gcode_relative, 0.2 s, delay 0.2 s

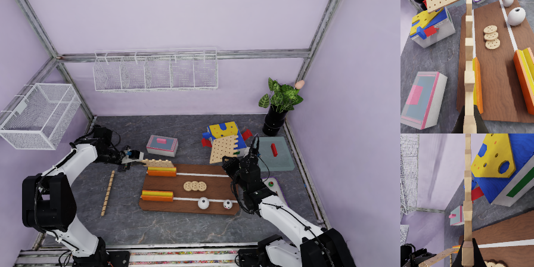R 340 -169 159, 85 38 -36, -15 -48 -86, 5. L 342 174 140, 14 -80 -59, -95 7 -32, 6. Camera -118 -63 881, 64 -1 -77, -2 -100 -1

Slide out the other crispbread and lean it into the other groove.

T1 G91 G1 X-10.2 Y4.8 Z1.6 A-5.6 B0.7 C5.9 S0.0
T2 G91 G1 X0.0 Y0.0 Z0.0 A0.0 B0.0 C0.0 S0.0
